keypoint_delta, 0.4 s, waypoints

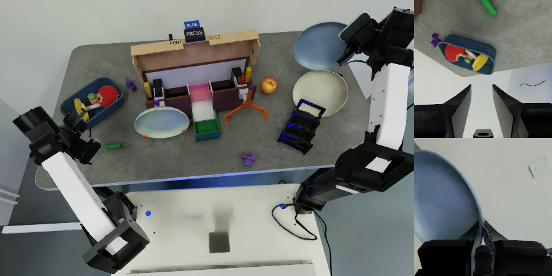R 430 451 603, 2 36 93, 60 -75 28, 5. L -416 596 351, -30 71 64, -63 36 -69, 30. Camera 819, -1 88 47, 100 1 0

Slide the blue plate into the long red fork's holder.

R411547398445502489433508494 L500500500503498503497502497
